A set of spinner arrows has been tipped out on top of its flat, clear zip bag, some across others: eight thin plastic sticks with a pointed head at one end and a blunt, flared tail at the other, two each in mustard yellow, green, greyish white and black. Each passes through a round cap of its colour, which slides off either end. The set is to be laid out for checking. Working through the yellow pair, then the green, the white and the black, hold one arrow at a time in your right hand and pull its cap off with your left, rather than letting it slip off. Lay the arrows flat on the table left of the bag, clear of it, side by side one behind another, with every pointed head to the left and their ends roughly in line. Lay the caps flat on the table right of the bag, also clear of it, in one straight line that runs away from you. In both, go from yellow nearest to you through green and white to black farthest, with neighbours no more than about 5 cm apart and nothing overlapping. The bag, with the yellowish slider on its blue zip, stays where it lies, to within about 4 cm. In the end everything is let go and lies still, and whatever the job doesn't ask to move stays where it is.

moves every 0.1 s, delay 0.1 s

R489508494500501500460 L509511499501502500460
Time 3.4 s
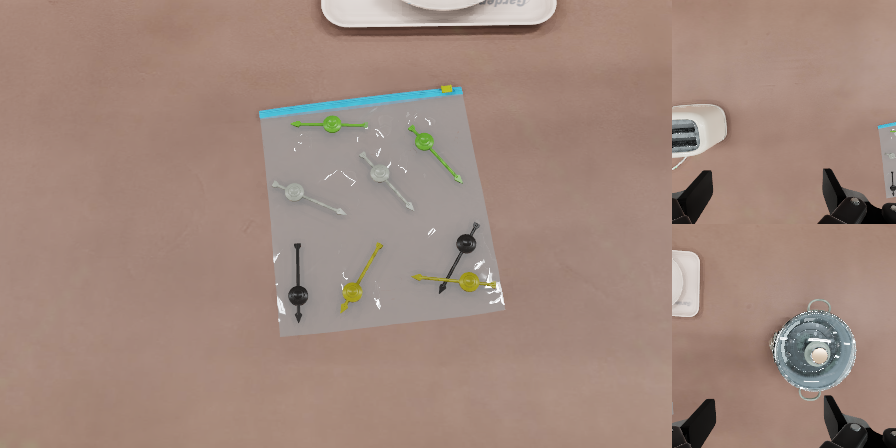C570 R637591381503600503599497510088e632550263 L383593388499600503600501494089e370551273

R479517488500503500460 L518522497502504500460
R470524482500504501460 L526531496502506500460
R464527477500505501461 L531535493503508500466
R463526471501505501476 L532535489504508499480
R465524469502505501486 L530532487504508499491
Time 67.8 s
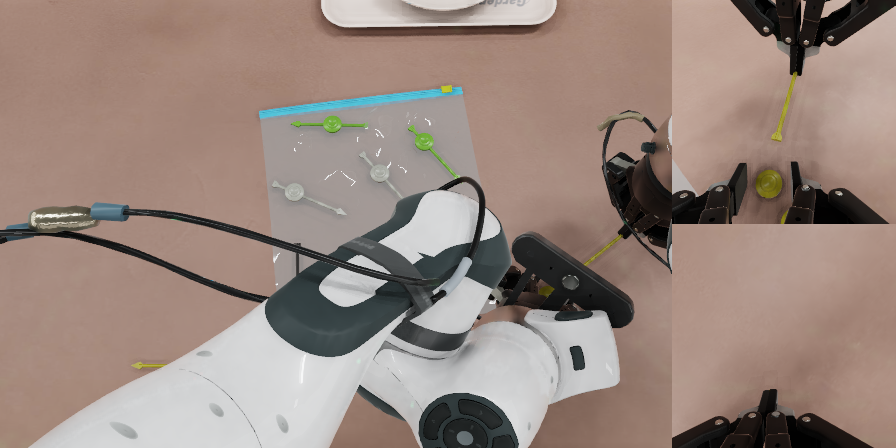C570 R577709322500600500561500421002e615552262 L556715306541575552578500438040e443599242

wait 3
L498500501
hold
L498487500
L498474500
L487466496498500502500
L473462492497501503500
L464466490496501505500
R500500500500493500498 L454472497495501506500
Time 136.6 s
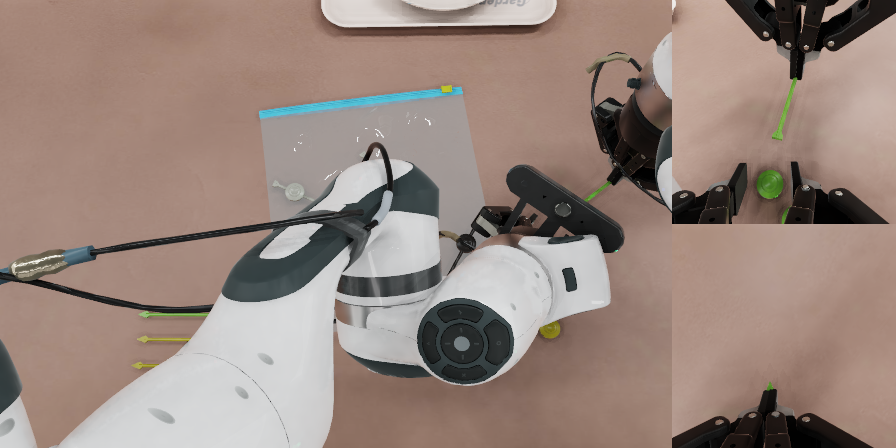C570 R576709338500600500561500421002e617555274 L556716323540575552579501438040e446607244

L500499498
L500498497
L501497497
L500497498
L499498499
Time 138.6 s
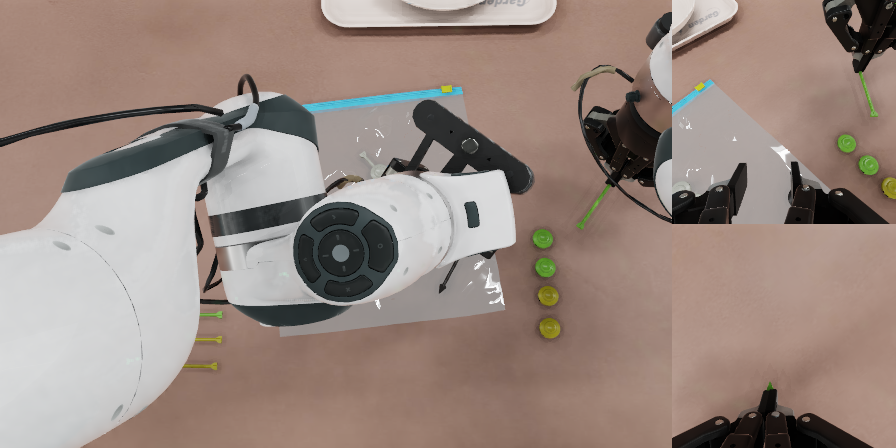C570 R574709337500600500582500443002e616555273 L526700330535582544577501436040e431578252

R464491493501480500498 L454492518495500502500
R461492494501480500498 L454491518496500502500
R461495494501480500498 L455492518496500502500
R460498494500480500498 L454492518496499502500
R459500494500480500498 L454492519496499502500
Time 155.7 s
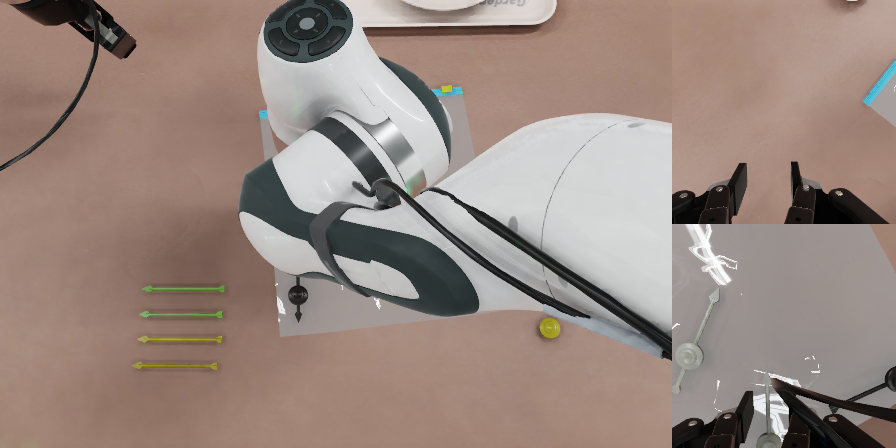C570 R491715333500600499459499409032e565587262 L432690373517597519574500433040e381554279

R496504503
R498501501
hold
R502500499
R502500498
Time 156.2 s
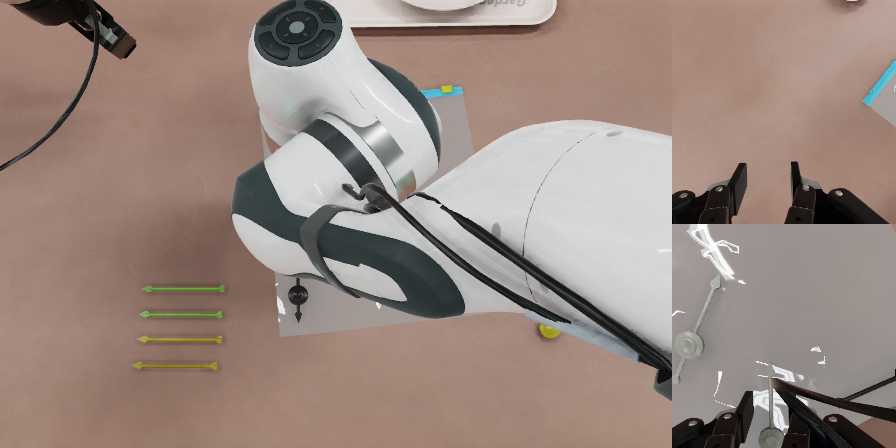C570 R489716334500600500459500409032e563589262 L432690373517597519574500433040e381554279

R502500498
R502500499
R502500498
R502500498
R502500498
R502500499
R502500499
R502500499
R502500499
R502500499
R502500499
R502500499
R502500499
R502500499500500500467
R502500499500500500467
R502500499500500500469
R502501499500500500484
hold
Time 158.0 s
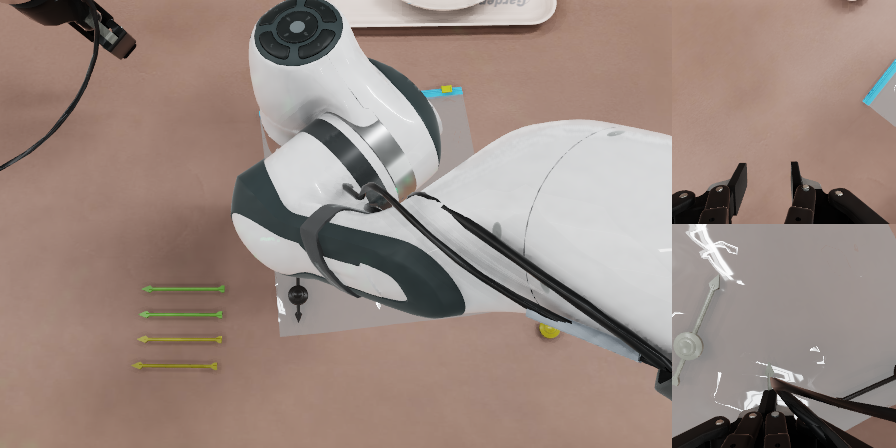C570 R489716334500600500459500409002e564588262 L432690373517597519574500433040e381554279

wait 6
R502486499 L513501494501501499500
R502471499 L526502488502501498500
R508466500500496500498 L538503482503502497500
R512462501501493500498e514475487 L544505480505501496500
R523467502501488500498e517472488 L546506479505501496500
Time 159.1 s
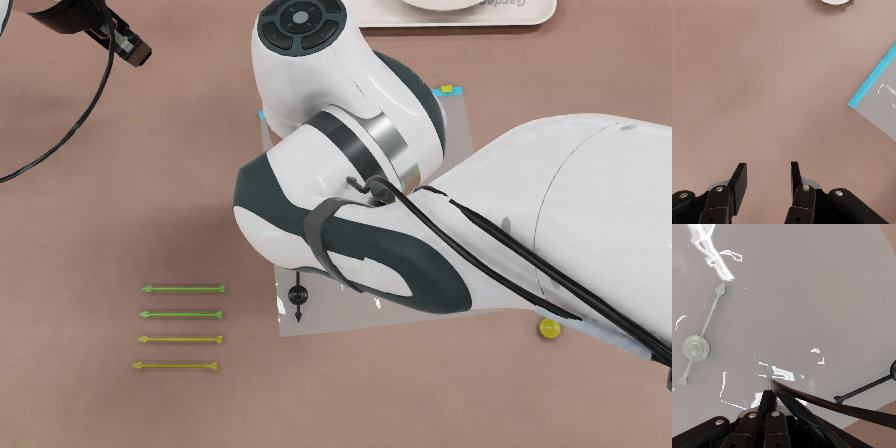C570 R491712334500600499460499409002e565586261 L440690369519596519573499431040e383554278

R533474503501484500498 L546507479505501496500
R539482503500482501498 L545507481505501496500
R542486504500481502498 L545508482506501496500
R543488506501481502498 L545510483505501496500
R543488506501481502498 L546512483505501496500
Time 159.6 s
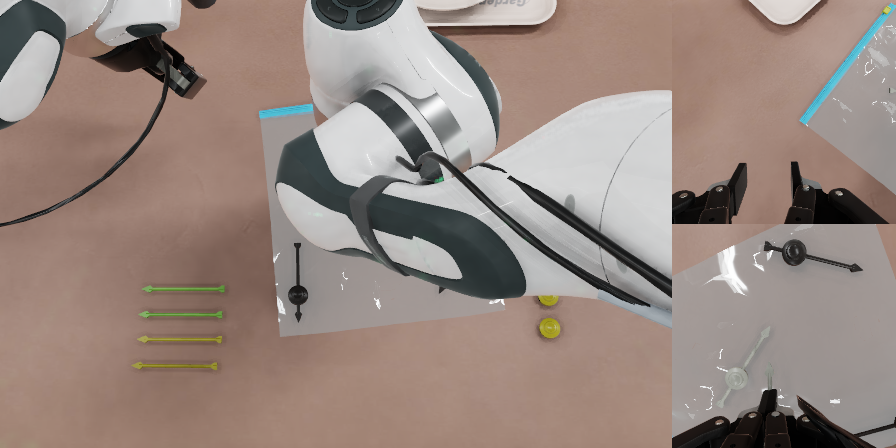C570 R506708335502600499477499403002e571578260 L456690359524594524571499430040e387555276

R542487507501481502498 L546513485505502496500
R542486509501480502498 L545514486505501496500
R542485510501480502498 L545514486505501496500
R542485510502479503498 L546514487505501496500
R541485510502479503498 L547513488505502496500
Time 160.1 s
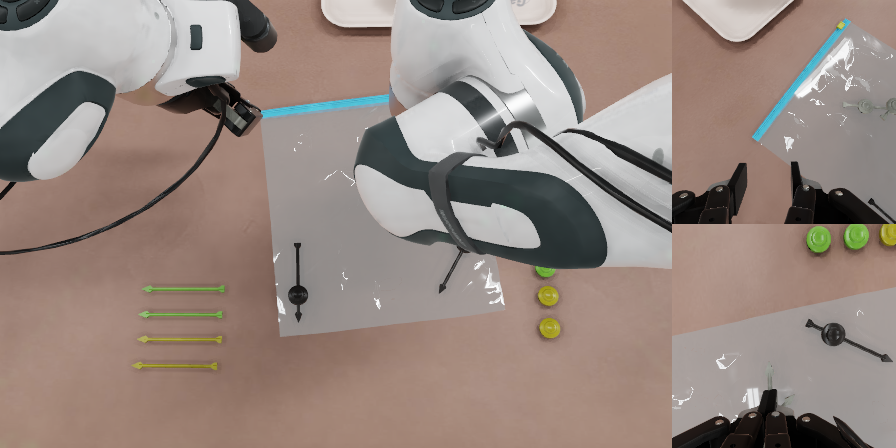C570 R523709337502600498498498400002e578571261 L471692350529592527570499428040e393556275

R541485509502479503498 L549513489505502496500
R540485509502480502498 L550512491505502496500
R539485510502480502498 L551512491505501496500
R539485511502480503498 L552513492506501496500
R539485512502480503498 L552513492506502496500
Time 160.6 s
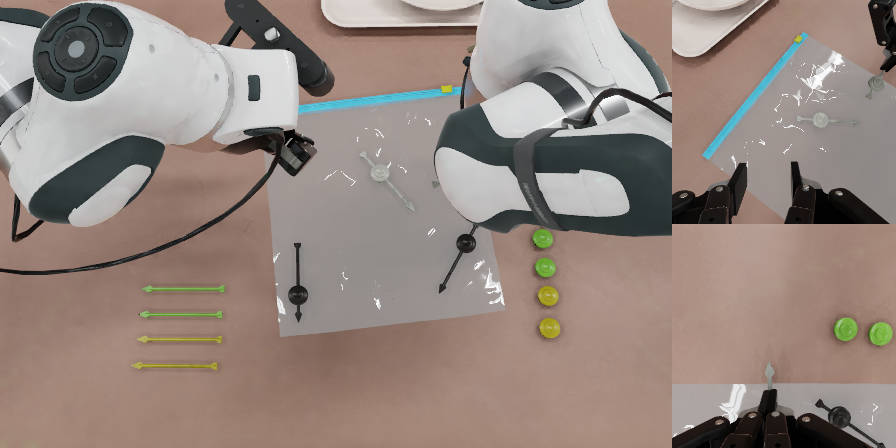C570 R541709339502600498519498402002e586565264 L486693342533590529568498427040e401559273

R540485513502480503498 L553513492506502496500
R540485513502480503498 L552513492506502496500
R539485513502479503498 L552513492507502496500
R539487513502479503498 L552512492507501496500
R537490514502480503498 L553512492507501496500
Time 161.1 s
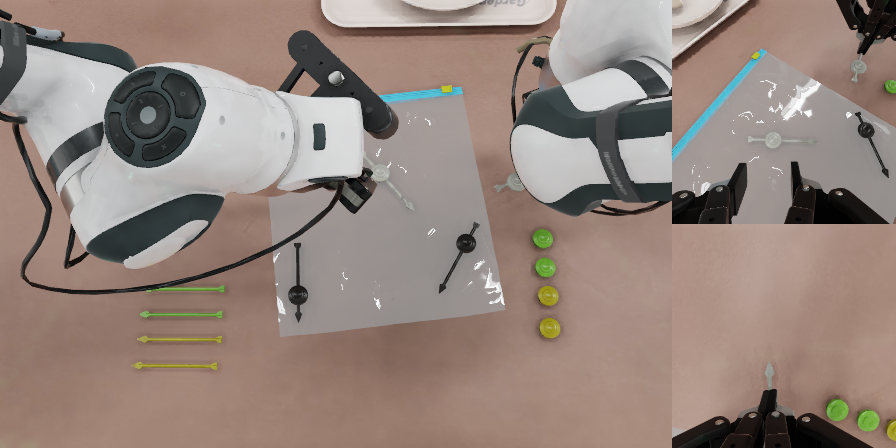C570 R558709340502600497540497409002e594561266 L502695334538587531566498425040e411563268

R537494514503480503498 L554511492507501495500
R533496514503481502498 L554511492507501495500
R528497514503483502498 L553511492507501495500
R514494512503487503498 L553511492507501495500
R503491511503491503498 L554511492507501495500
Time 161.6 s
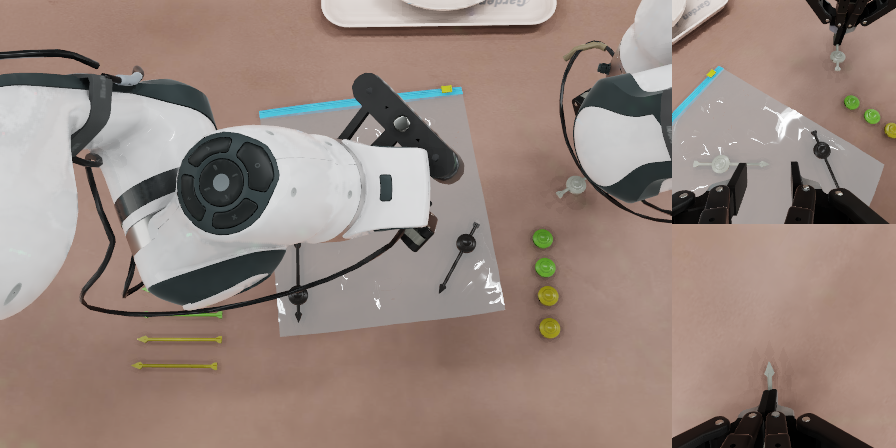C570 R574712342503600497557496418002e598560269 L518697325542584533564498423040e421569262

R494489510503495503498 L554512496507501495500
R491487509503496503498 L554514500508501494500
R490487510503496503498 L555518508508501494500
R491487510503497503498 L555522514508501494500
R493488509503497503498 L555524519508501494500
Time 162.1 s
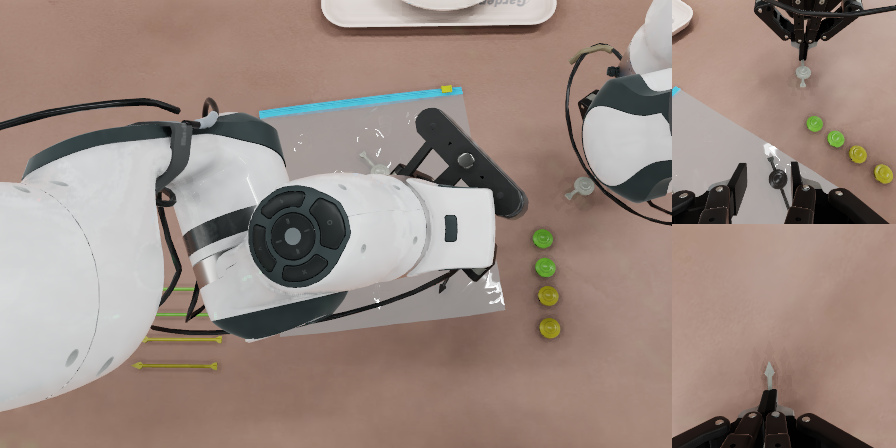C570 R573711343502600498559498420002e599559269 L534699321547581535562498422040e430577258

R497491507502498502498 L556525521508502494500
R499495505 L555523525507502495500
L554521529506501495500
R501502499 L552518533504500496500
R501504498 L548516533503500497500
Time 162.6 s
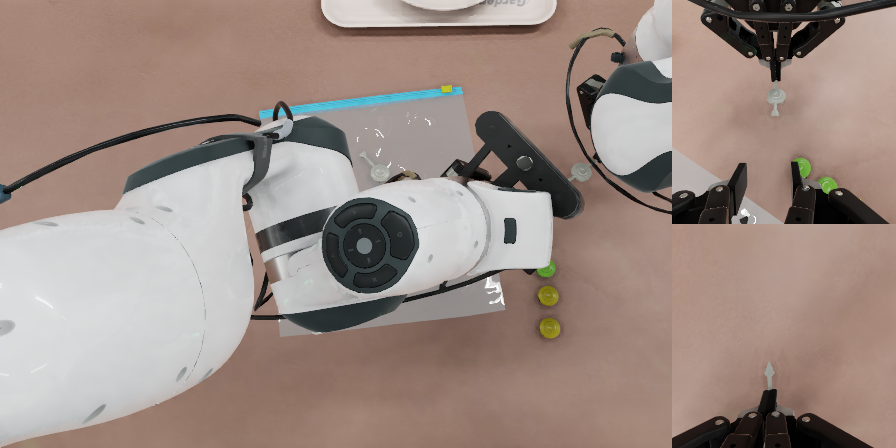C570 R572708345499600500561501421002e602558269 L549704328551577539561500421040e438590260

R501504498 L539514526
R501503499 L535513522
R501503501 L530513517
R501502501 L528514514
R501502502 L523513511
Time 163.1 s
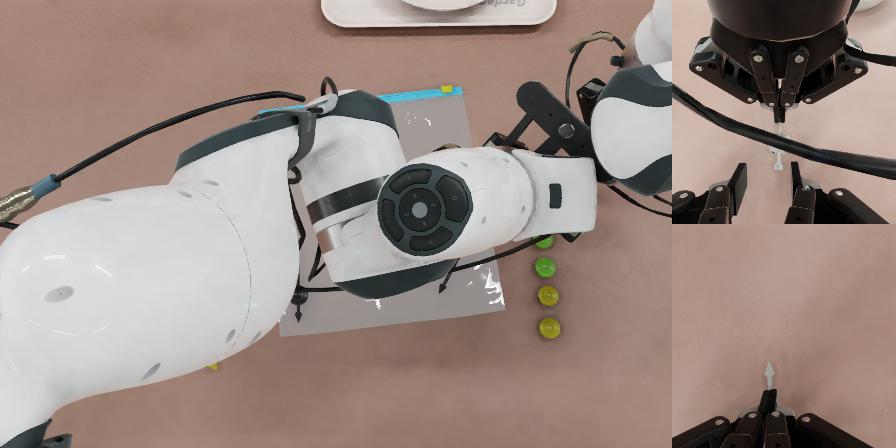C570 R572709344500600500561500421002e602558269 L559705335551576540563499422040e442598265

R501502502 L521514510502502500500
R500502502 L518514509502503500500
R500502502 L518513508502503501500
R500502502 L517513507502503501500
R500502502 L516513507503503501500
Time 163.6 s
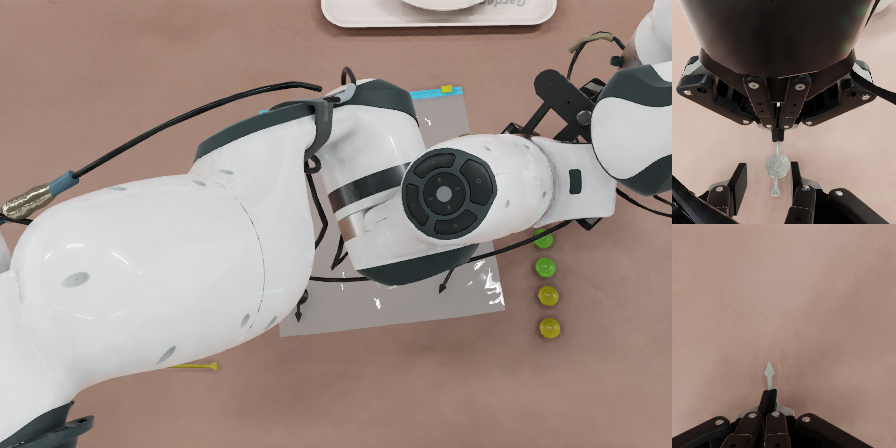C570 R572709344500600500561500421002e602558269 L563705338551576540563498423040e443602267

R500502502 L516513507503504501500
L515514506503504501500
L513514504503504501500
L511513503503504500500
L509513501503504500500
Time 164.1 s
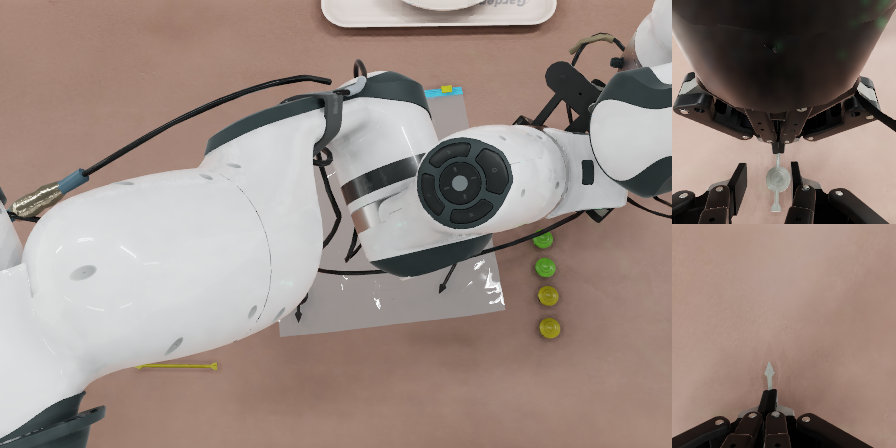C570 R573709344500600500561500421002e601558269 L565706340551576540563498423040e443604269

R498499501 L508513500503504501500
L508512500503504501500
L508512500503504501500
L507511500503503500500
L505509501
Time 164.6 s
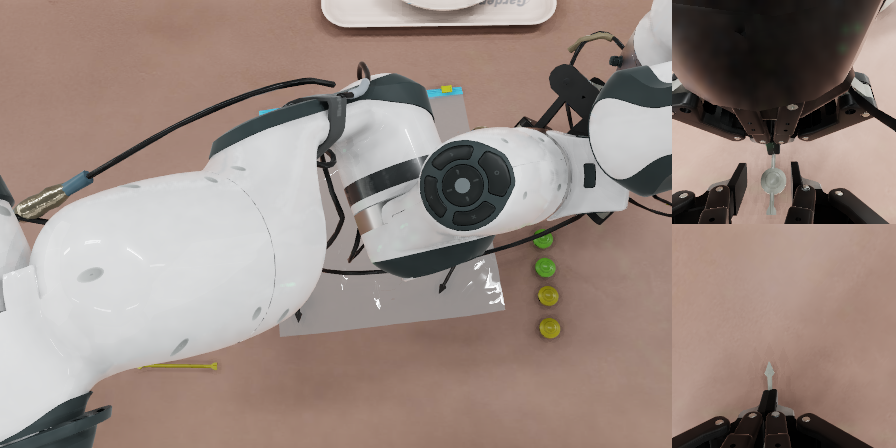C570 R573709345500600500561500421002e601558269 L566708340551576540562500421040e444606269

L504504501
L502499502
L501495503
L499495503
L498496502
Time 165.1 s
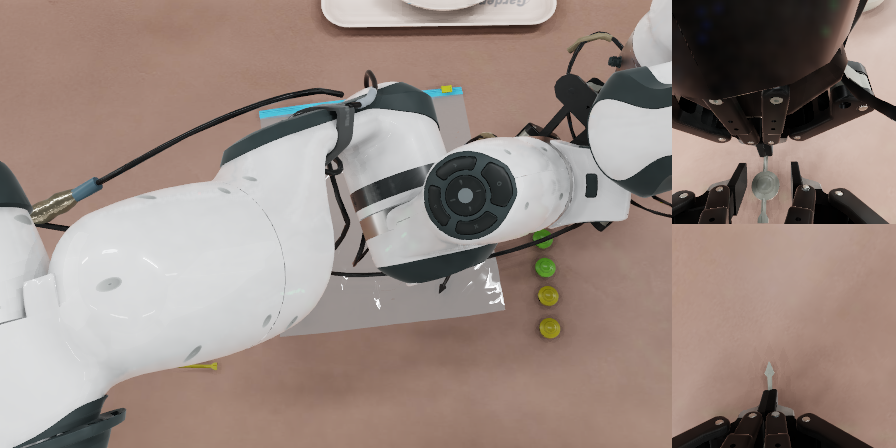C570 R572709344500600501561500421002e601558269 L568709340552575540560500420040e445609269

L497498500
L497499498
L497500498
L497500498
L497500497
L497500497
L497500497
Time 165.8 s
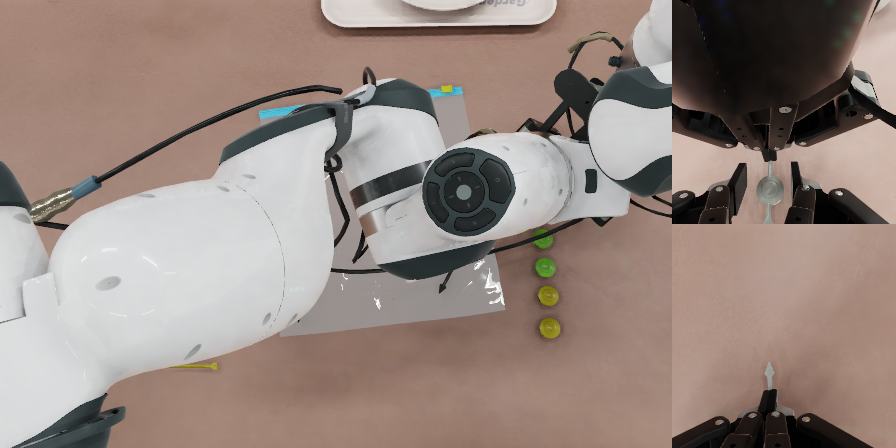C570 R573709344500600500561500421002e601558269 L568709341553575540561500421040e445609269

L497500497
L497500498
L498499499
L498498499
L499498500
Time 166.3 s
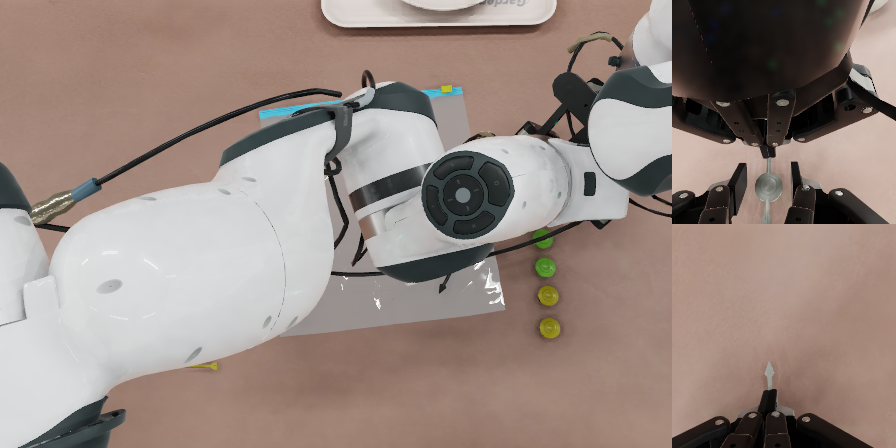C570 R572709344500600500561500421002e601558269 L568709340552575540561500421040e445609269

L499498500
hold
hold
hold
hold
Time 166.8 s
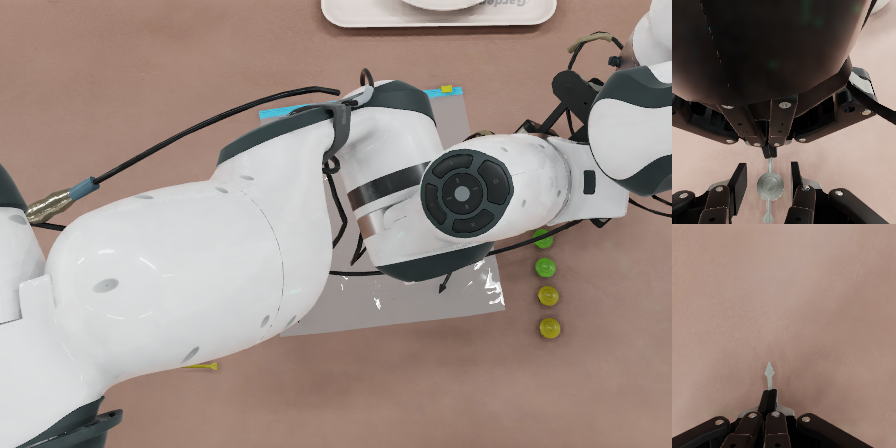C570 R572709344500600500561500421002e601558269 L567709340552575540561500421040e445608269

hold
L500501500500500501460
L500501500500500501460
L500501500500500501461
L500501500500500501475
L500501500500500501481
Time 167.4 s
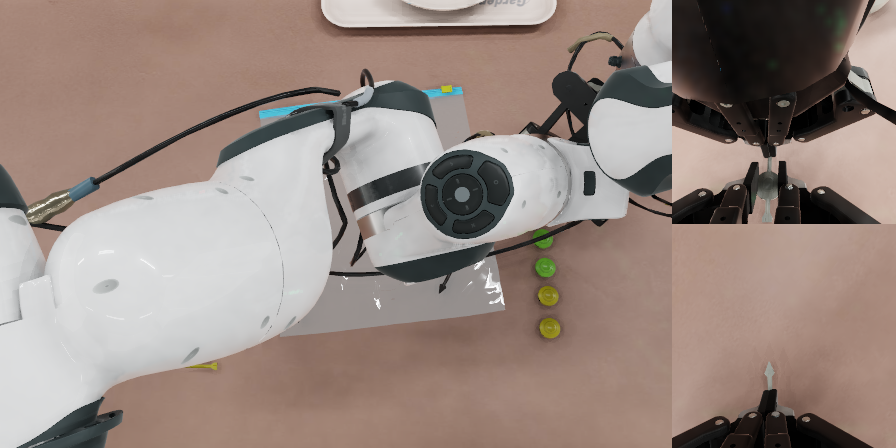C570 R572709344500600500561500421002e601558269 L567709340552575540561500421020e444608268

L500501500500500501481
L500501501500500500481
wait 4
L497498497
L493496494
L487495489
L482494484
L478494480
L475493478
L476495479499497499490
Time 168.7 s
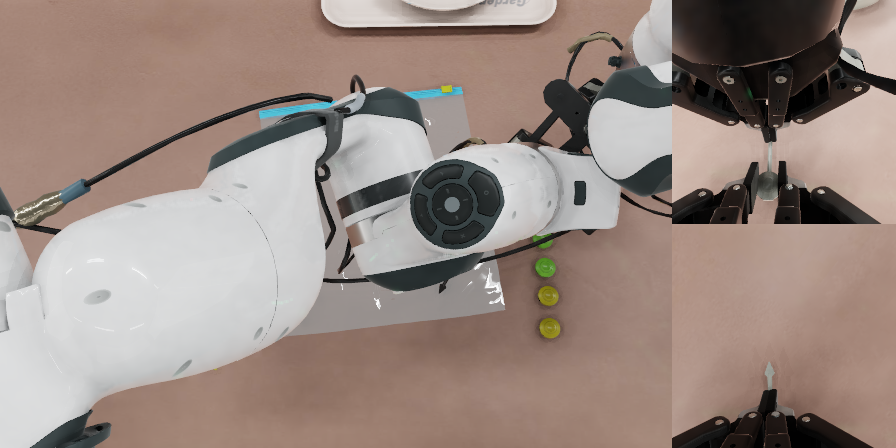C570 R572709344500600500561500421002e601558269 L563708336551576540560502420020e444604265

L477496482499494498490
L482501487499486498490
L487505491499480497490
L493510493500480497490
L500513494501484497490
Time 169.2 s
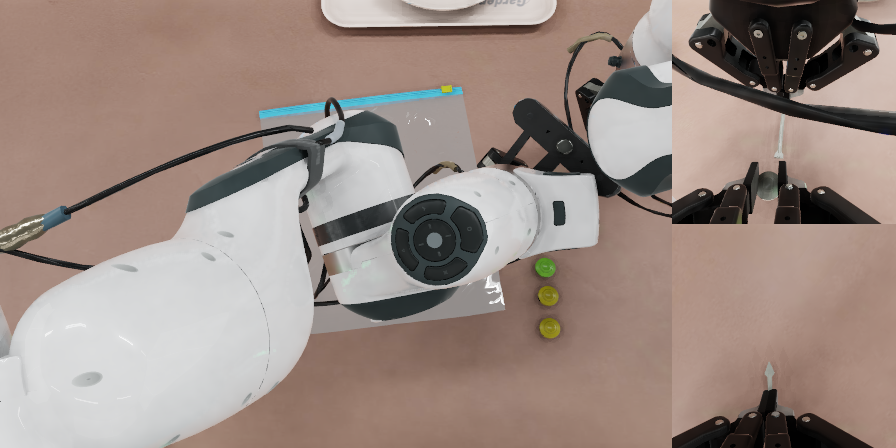C570 R572709344500600500561500421002e601558269 L555708333544577546571501430020e444601256

L503515497501488497490
L504516501501493497490
L506515504501495498490
L508513505501497498490
L510512504501498497490
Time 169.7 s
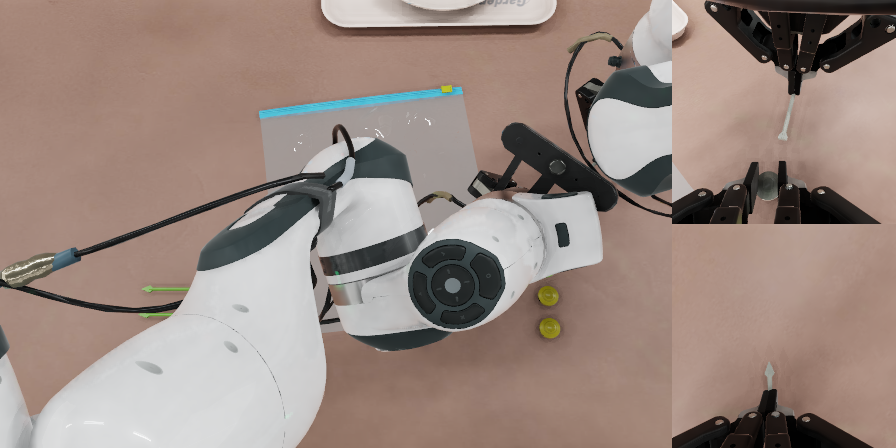C570 R572709344500600500561500421002e601558269 L553712332539577550577502437020e446604248

L510512502501498497490
L510511501501499497490
L510509501501499497490
L511506501501499497490
L511505501501499497490
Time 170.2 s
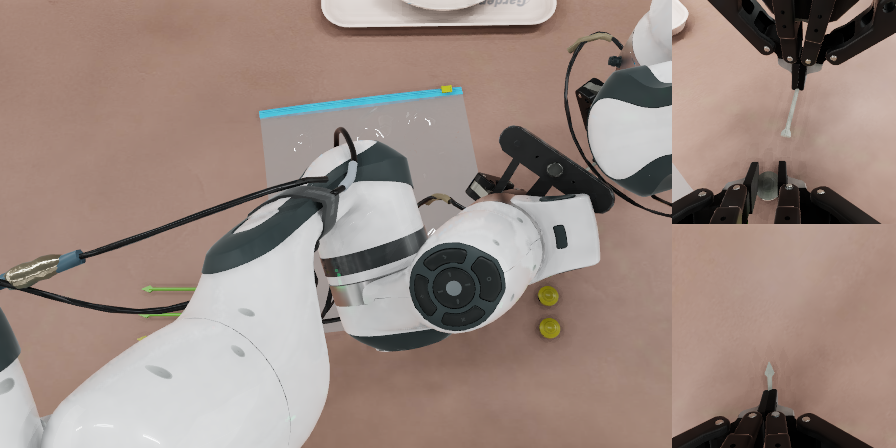C570 R572709344500600500561500421002e601558269 L553714332539577551578502437020e446606248

L511504502501499497490
L510505502501499497490
L509505502501499497490
L507505501
L504502501
